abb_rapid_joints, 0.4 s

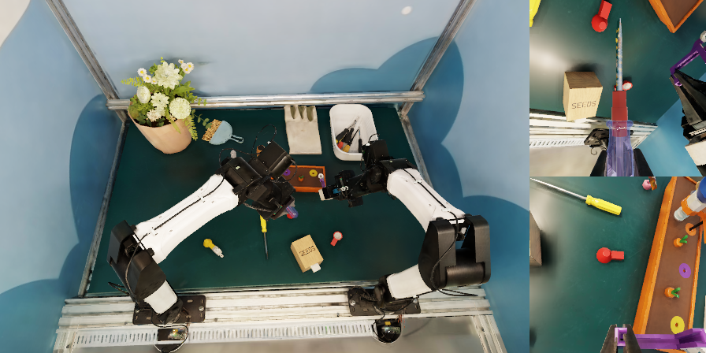R joints 6 89 60 -47 -41 -99, 294 -168 134, 11 66 -75, 92 21 32, 7. L joints -49 97 91 -58 18 -90, 224 -34 216, 5 -51 -86, 58 -69 44, 18. Camera -88 44 935, 49 -2 -87, -3 -100 1
T_ROB_R: MoveAbsJ [5.5,88.9,59.9,-47.3,-41.0,-99.0], vmax, fine, tool0;
T_ROB_R: g_MoveTo 7.1;
T_ROB_L: MoveAbsJ [-48.5,97.3,91.2,-57.8,17.8,-90.1], vmax, fine, tool0;
T_ROB_L: g_MoveTo 18.1;

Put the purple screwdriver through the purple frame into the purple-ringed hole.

T_ROB_R: MoveAbsJ [22.4,102.6,52.3,-20.3,-56.1,-106.0], vmax, fine, tool0;
T_ROB_R: g_MoveTo 0.0;
T_ROB_L: MoveAbsJ [-46.2,94.0,88.5,-63.6,20.7,-97.5], vmax, fine, tool0;
T_ROB_L: g_MoveTo 0.0;
